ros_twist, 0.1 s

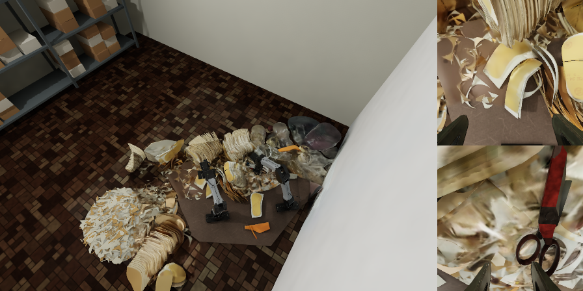R 347 -115 68, -2 -1 -100, 82 -57 -2, 44. L 274 360 321, 48 1 -88, 1 -100 -1, 92. Camera -552 382 1973, 55 -8 -83, -15 -99 0

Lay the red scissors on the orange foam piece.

right_twist: {linear: {x: 0.108, y: 0.016, z: -0.006}, angular: {x: 0.02, y: 0.00, z: -0.11}}
right_gripper: {position: 0.044}
left_twist: {linear: {x: 0.000, y: 0.000, z: 0.000}, angular: {x: 0.00, y: 0.00, z: 0.00}}
left_gripper: {position: 0.092}
